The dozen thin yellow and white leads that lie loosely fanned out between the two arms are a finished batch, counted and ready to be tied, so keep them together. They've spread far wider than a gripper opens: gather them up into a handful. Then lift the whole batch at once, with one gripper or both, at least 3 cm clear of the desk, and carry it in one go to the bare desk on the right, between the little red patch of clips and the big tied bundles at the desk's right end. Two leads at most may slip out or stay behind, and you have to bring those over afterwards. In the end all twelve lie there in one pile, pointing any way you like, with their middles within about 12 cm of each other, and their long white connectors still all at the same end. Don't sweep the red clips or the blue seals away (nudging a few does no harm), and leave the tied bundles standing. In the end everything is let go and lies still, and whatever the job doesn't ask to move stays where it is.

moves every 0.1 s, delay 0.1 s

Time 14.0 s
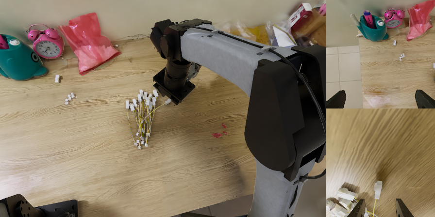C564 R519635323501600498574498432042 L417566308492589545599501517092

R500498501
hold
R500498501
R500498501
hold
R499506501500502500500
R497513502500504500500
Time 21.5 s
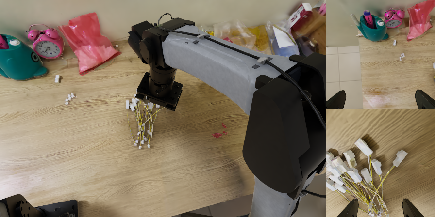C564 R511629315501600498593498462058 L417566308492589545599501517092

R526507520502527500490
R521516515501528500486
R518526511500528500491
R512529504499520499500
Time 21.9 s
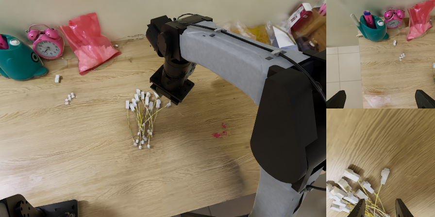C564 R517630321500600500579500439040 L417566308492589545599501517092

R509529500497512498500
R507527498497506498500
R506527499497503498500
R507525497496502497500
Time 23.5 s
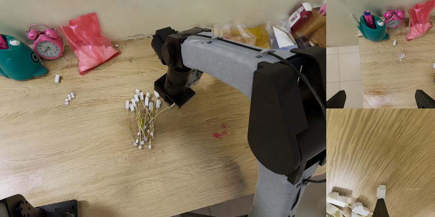C564 R520637320501600496571496429000 L417566308492589545599501517092

R492477511505491502500
R494484508505494501500
R495486506504496501500
R495486506504497501500
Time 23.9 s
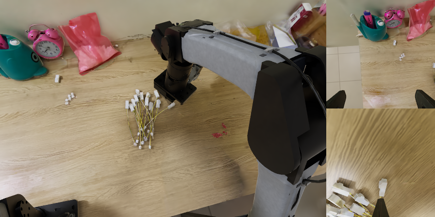C564 R520634321501600496575496434000 L417566308492589545599501517092

R496486506504497501500
R496487506504498501500
R497490504503498501500
R497491502
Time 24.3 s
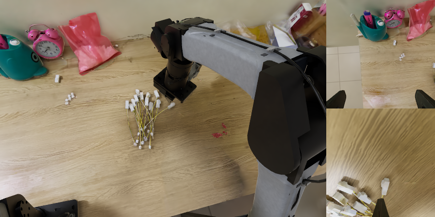C564 R519633322501600497576497435000 L417566308492589545599501517092

R498493501
R498493501
R498494501
R498495501
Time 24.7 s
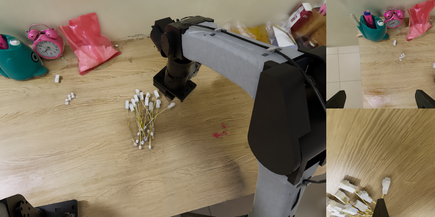C564 R519632322501600498576498435000 L417566308492589545599501517092

R499497500
hold
hold
hold
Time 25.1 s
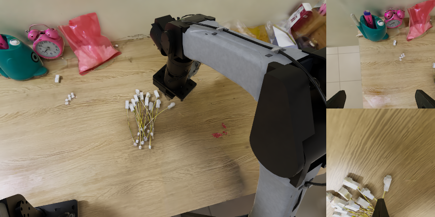C564 R519631322500600499577499436000 L417566308492589545599501517092

hold
R502506497500503500538
R504511495500506499538
R507516491499508499521
R509520488498509499500
R508522489497507499500
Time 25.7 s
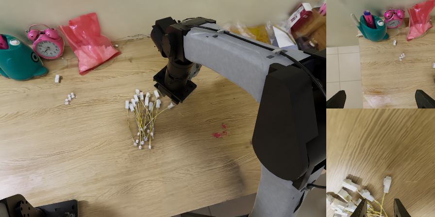C564 R519632322500600500574500433037 L417566308492589545599501517092

R506520492497506499500
R505518494498504499500
R505519494498503499500
R506520493497503498500
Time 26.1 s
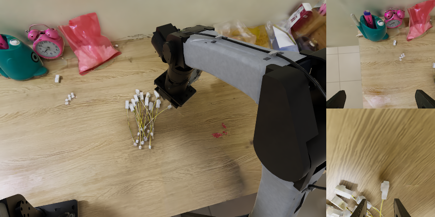C564 R520636321500600501572501431037 L417566308492589545599501517092

R506520493497503498500
R506522493496502498500
R506521492496502498500
R506519492496502498500
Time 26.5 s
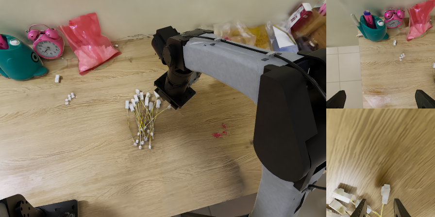C564 R519637321499600502572502430037 L417566308492589545599501517092

R506518492495502498500
R506518492495502498500
R506517492496502498500
R506517492495502498500
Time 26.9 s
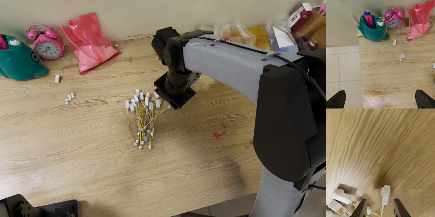C564 R520637321499600502572502430037 L417566308492589545599501517092

R506516493496502498500
R504513495497501498500
R503509496497501499500
R502504499
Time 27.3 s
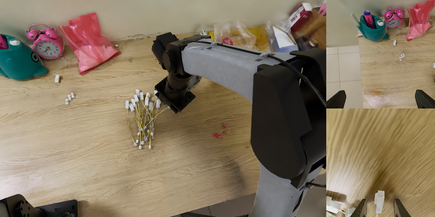C564 R520640320500600500571499430037 L417566308492589545599501517092

R501504499
R500504499
R500504499
R500504499
R500504499
R501504499
R501504499
R500504499
R500504499
R500504499499500499468
R500504499499500499468
R501504498499500499487
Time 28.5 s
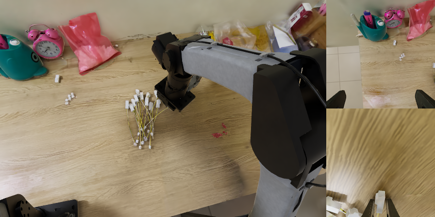C564 R520640320500600500571500429014 L417566308492589545599501517092

R502504498
R502504498
R502504498
R501489499
R501474499
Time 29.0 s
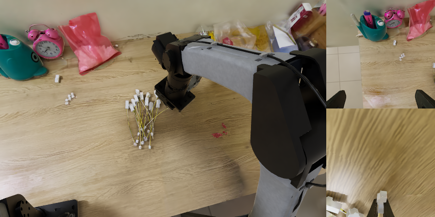C564 R520640320500600499571499429009 L417566308492589545599501517092

R493466502500492500492
R482459512505484503492
R471463515507477505492
R465470509506473504492
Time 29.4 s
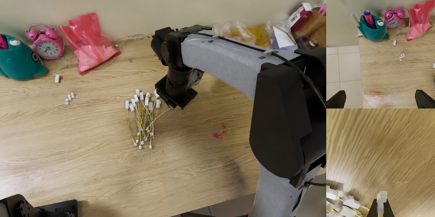C564 R520635318503600494575493434009 L417566308492589545599501517092

R461478506505471504492
R461481505504470504492
R461483506504471504492
R461484506505471504492
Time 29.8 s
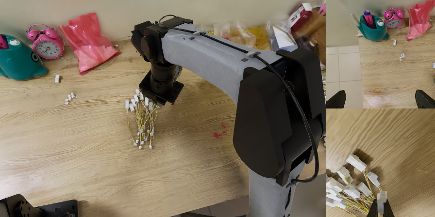C564 R510632318504600495590494456009 L417566308492589545599501517092

R471485506505479504492
R475489505504480504492
R478491506504481504492
R477493506504481504492
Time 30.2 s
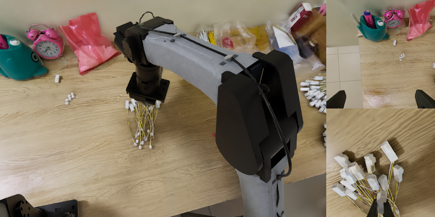C564 R502633318504600496597495476009 L417566308492589545599501517092

R481490505504485504492
R486491505504487504492
R489491507505488504492
R490493507505488504492
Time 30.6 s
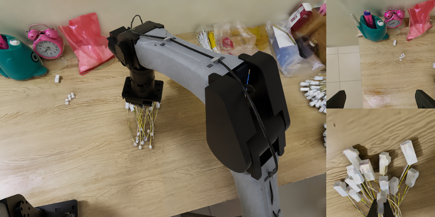C564 R500635317504600495599495489009 L417566308492589545599501517092

R490496506504489504492
R492498503503489503492
R493500501502489503492
R494501500502490502492
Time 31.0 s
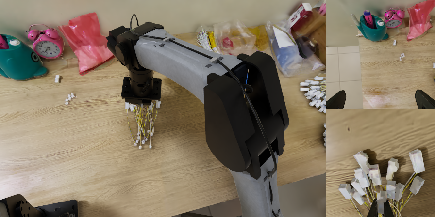C564 R498636319503600497600497497009 L417566308492589545599501517092

R494498500501492502492
R494495500502494502492
R494494500502495502492
R494494500502496502492
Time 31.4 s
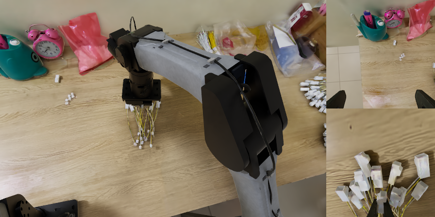C564 R498638319503600497600497501009 L417566308492589545599501517092

R494494500502497502492
R494494500502497502492
R494494500501497502492
R496494500501498502492
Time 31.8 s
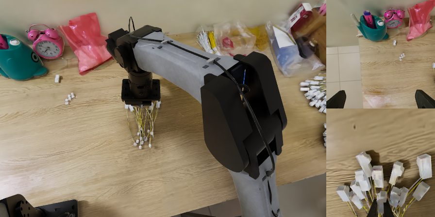C564 R498638319503600498600497503009 L417566308492589545599501517092

R497495501
R498495501
R498495501
R499495500
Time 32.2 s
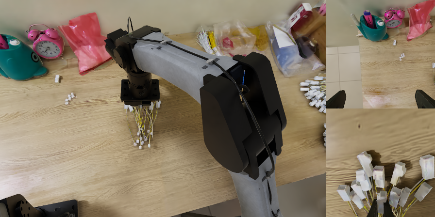C564 R497638319503600498600497505009 L417566308492589545599501517092

R499495500
R499495501
R499495501
R499495501
R499495501
R499496501
R500496501
R500497501
